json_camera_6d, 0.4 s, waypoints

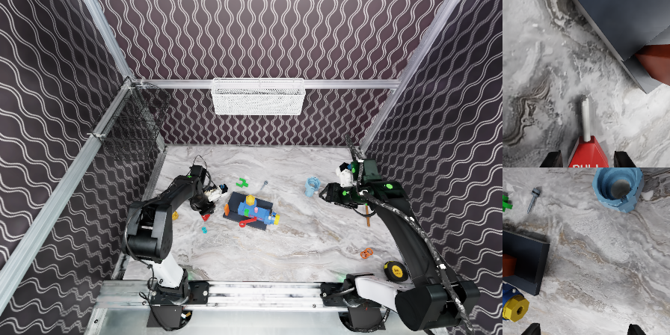R 282 109 764, -31 19 93, 92 29 25, 54. L -185 180 920, 17 51 84, 56 65 -51, 35. Camera 890, 0 -62 -79
{"right": {"position": [0.282, 0.109, 0.764], "rotation": [0.217, -0.938, 0.269, 0.924, 0.286, 0.253], "gripper": 0.054}, "left": {"position": [-0.185, 0.180, 0.920], "rotation": [0.809, -0.561, 0.174, 0.561, 0.652, -0.510], "gripper": 0.035}}

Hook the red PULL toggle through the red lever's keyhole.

{"right": {"position": [0.282, 0.109, 0.764], "rotation": [0.216, -0.939, 0.268, 0.924, 0.285, 0.254], "gripper": 0.056}, "left": {"position": [-0.179, 0.200, 0.955], "rotation": [0.807, -0.564, 0.173, 0.564, 0.653, -0.505], "gripper": 0.036}}
